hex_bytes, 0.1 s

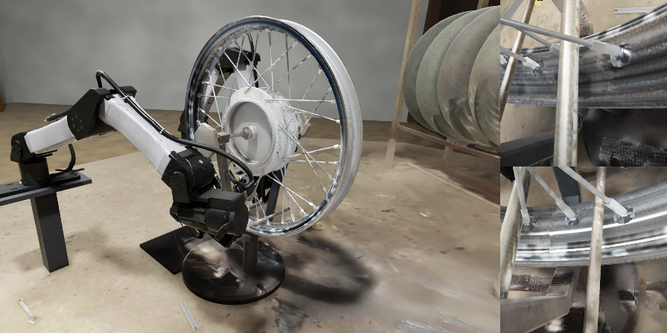R -23 391 670, 43 61 67, 74 19 -65, 19. L 39 392 847, -14 57 -81, -70 53 49, 31. Camera 593, 1 33 95, 100 -3 0

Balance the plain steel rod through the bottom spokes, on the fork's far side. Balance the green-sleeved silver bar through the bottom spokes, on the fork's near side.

7B77EE76B7BD81580CC737C97F07667F87F37D6A92
